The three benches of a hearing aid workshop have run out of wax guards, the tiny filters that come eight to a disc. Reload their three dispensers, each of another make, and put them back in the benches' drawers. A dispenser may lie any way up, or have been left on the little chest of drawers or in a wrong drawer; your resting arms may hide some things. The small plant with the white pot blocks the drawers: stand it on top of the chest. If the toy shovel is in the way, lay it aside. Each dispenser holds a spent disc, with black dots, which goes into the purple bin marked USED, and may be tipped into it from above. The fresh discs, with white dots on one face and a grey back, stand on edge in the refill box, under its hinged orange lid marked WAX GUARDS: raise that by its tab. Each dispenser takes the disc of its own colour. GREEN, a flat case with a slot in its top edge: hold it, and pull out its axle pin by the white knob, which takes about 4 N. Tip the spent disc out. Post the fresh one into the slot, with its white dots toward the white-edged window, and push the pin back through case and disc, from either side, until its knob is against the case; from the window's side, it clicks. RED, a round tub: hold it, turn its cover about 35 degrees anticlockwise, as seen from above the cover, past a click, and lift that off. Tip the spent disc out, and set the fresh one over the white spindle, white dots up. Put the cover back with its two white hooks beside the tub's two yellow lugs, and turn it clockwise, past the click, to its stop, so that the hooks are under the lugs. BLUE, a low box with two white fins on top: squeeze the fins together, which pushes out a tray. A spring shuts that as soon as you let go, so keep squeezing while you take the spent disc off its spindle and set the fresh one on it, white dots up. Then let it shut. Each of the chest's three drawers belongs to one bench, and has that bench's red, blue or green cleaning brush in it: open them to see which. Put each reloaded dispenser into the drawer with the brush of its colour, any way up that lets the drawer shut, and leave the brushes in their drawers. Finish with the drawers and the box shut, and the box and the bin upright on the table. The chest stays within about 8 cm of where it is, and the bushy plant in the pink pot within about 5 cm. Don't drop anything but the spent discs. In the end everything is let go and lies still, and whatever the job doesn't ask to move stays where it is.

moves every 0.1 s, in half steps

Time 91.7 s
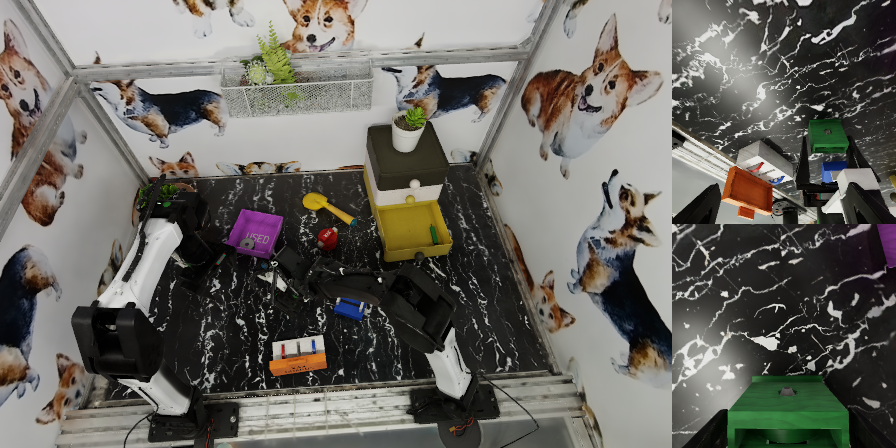C556 R460732347457588521542499591077 L426700341524596488543500590086

R490490504504500506500
R490490504504500504500
R492492502502500504468
R496494500502500502468
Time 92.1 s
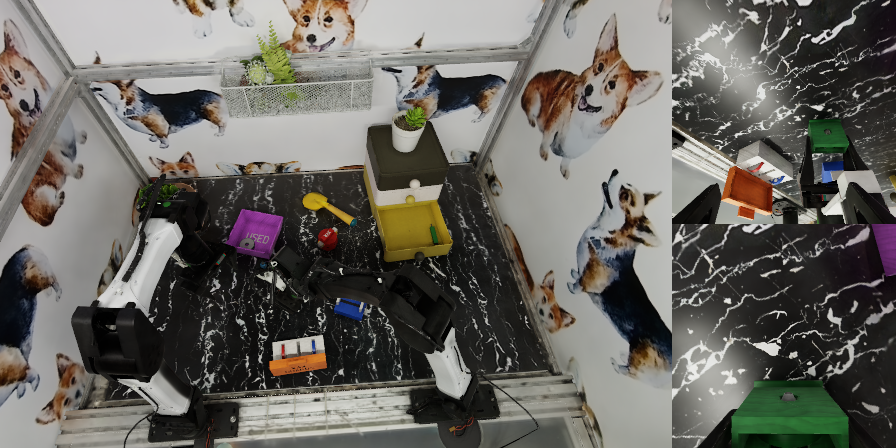C556 R459732347455587522542499591060 L426700341524596489543500590086

R498496502500500502482
R498496502500500502488
R498496502500500502488
R500496502502500502488
R500496502
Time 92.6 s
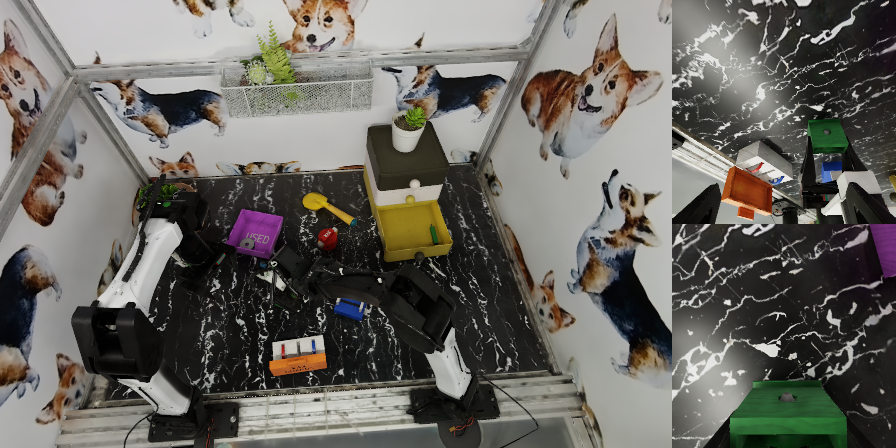C556 R458731348455587522542499591058 L426700341524596489543500590086

hold
hold
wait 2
R504500498
R504500498
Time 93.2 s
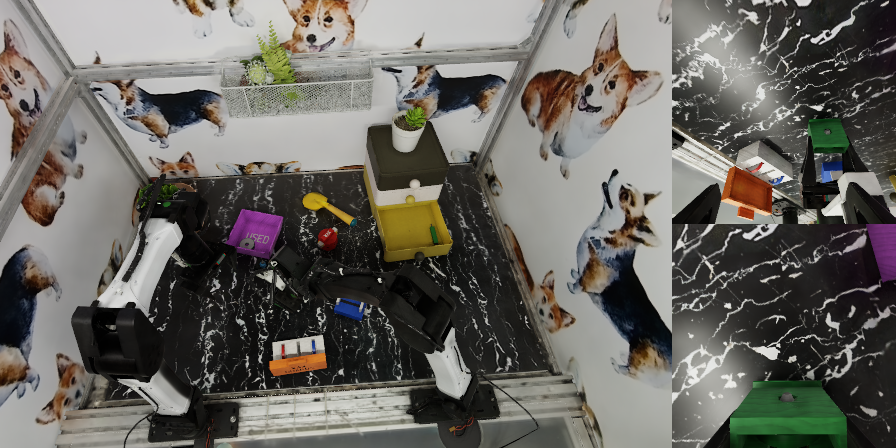C556 R458731348455586522542499591058 L426700341524596489543500590086

hold
hold
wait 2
R512466497498500498490
R522436495496500496490
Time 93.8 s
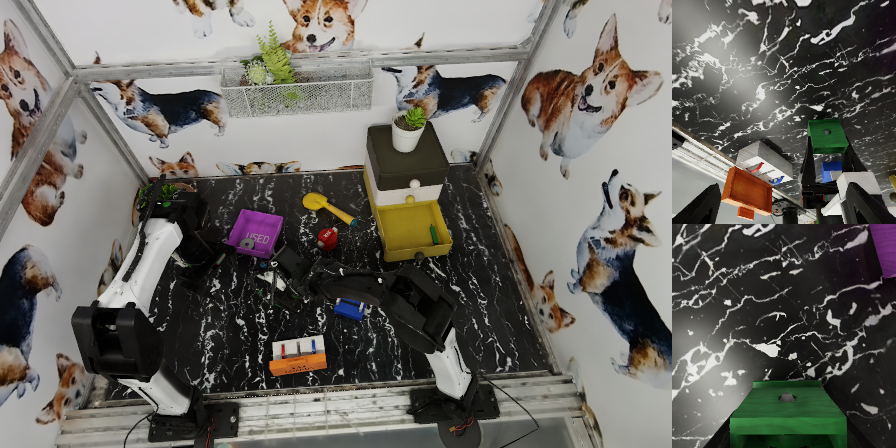C556 R459731347456587522542499591058 L426700341524596489543500590086

R530418503496498498490
R527410513
R553432526496496502490
R585462532492496496490
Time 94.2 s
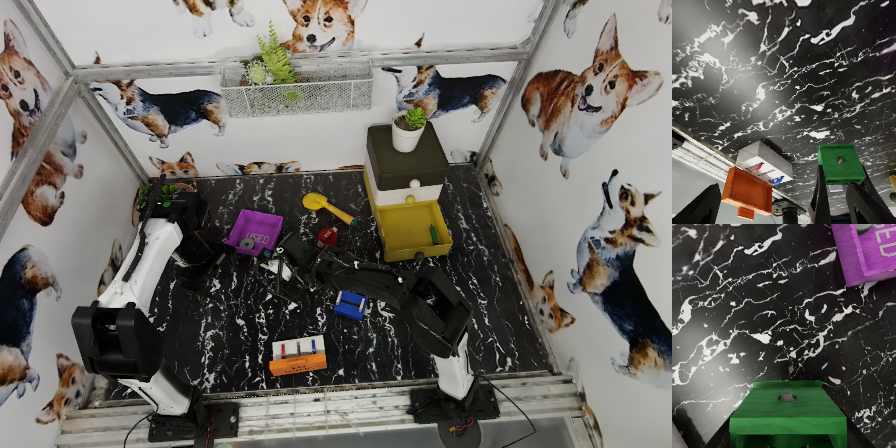C556 R464719350455586522542498591058 L426700341524596489543500590086

R602472539490496496490
R608472539490494496490
R606466539492492498490
R604460539492492500490
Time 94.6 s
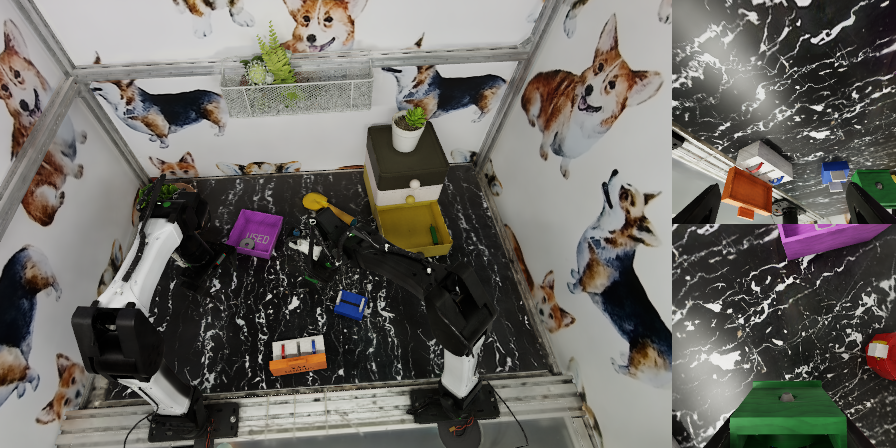C556 R480714360457587523544499590058 L426700341524596489543500590086

R606468539490492500490
R608476539488492497490
R606472543488492499490
R602462545490492504490
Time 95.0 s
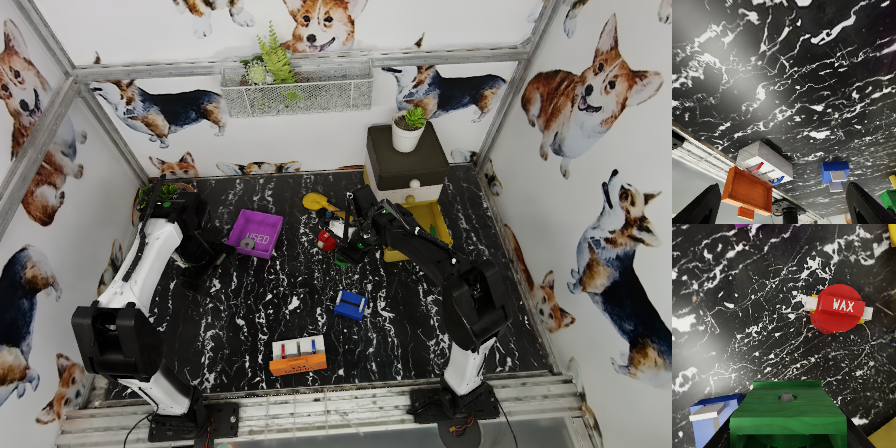C556 R502709371459589522546500589058 L426701341524596489543500590086

R600458543490492506490
R600464541488494503490
R600472539488494503490
R600482541486494503490
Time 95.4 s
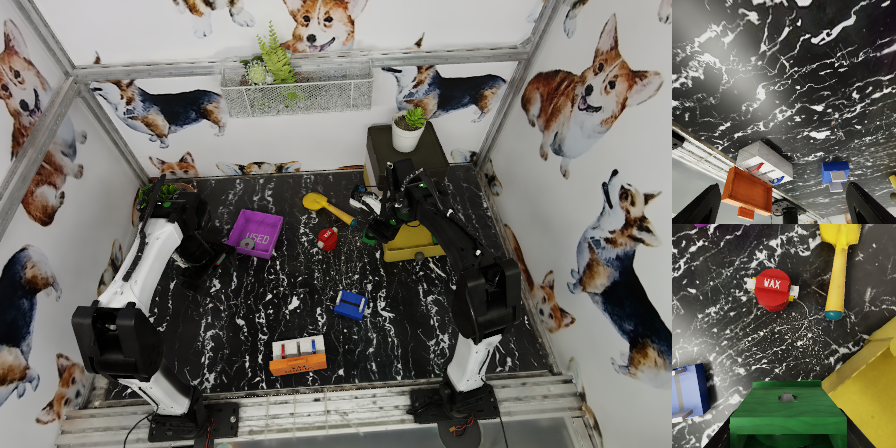C556 R521700382459588525549498587058 L426701341524596489543500590086

R600488541484494503490
R600486543486496503490
R598484550490498504490
R594486554496500504490
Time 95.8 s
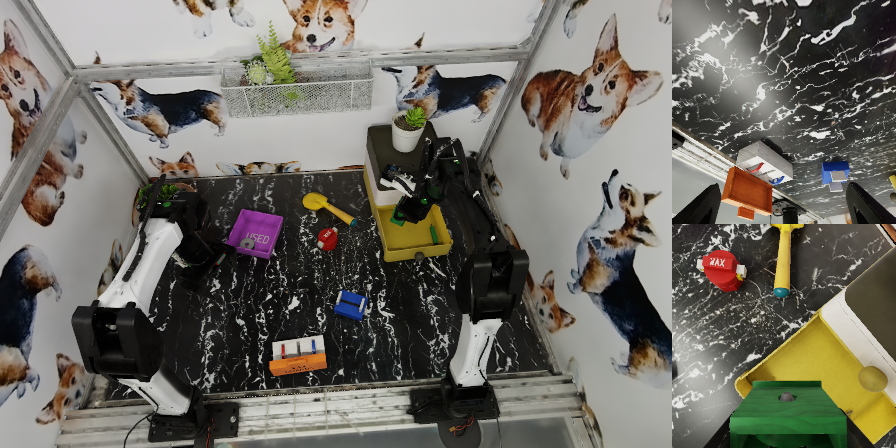C556 R540694394461588529552495586058 L426701341524596489543500590086

R570502549498500506490
R548518538496500506490
R518546507488496507490
R499562488482496509490
